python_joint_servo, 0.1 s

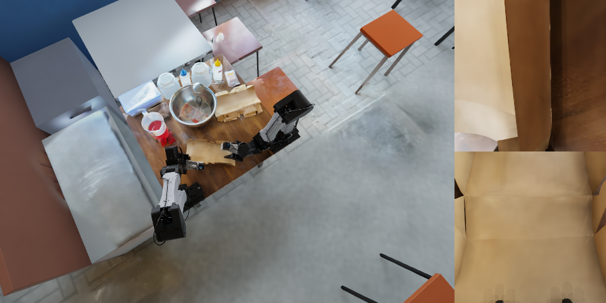R joints 89 91 17 29 27 24, 84 -1 16, 47 63 -63, 80 -60 -1, 41. L joints -23 52 15 -26 12 108, 168 199 22, 32 -37 -87, -63 60 -49, 28. Camera -205 188 1128, 25 -17 -95, -55 -84 0
right.servo_j([1.549, 1.589, 0.299, 0.510, 0.471, 0.419])
right.gripper.move(0.041)
left.servo_j([-0.407, 0.907, 0.261, -0.455, 0.212, 1.882])
left.gripper.move(0.028)

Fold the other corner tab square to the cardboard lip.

right.servo_j([1.552, 1.593, 0.300, 0.478, 0.468, 0.426])
right.gripper.move(0.040)
left.servo_j([-0.411, 0.912, 0.263, -0.453, 0.210, 1.879])
left.gripper.move(0.041)
